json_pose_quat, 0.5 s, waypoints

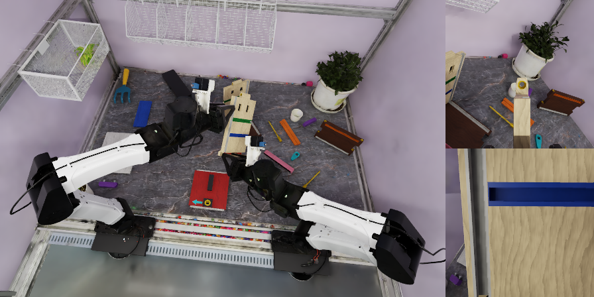R 213 -31 193, 67 68 -28, 43 -67 -60, 29. L 311 -10 317, 74 -63 -23, -50 -74 45, 34. Camera -160 -30 888, 50 3 -87, 10 -100 2
{"right": {"position": [0.213, -0.031, 0.193], "rotation": [0.401, -0.800, -0.046, -0.444], "gripper": 0.029}, "left": {"position": [0.311, -0.010, 0.317], "rotation": [0.348, 0.778, -0.089, 0.515], "gripper": 0.034}}

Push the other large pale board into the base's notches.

{"right": {"position": [0.213, -0.032, 0.191], "rotation": [0.398, -0.802, -0.047, -0.442], "gripper": 0.000}, "left": {"position": [0.337, -0.033, 0.317], "rotation": [0.357, 0.771, -0.092, 0.520]}}
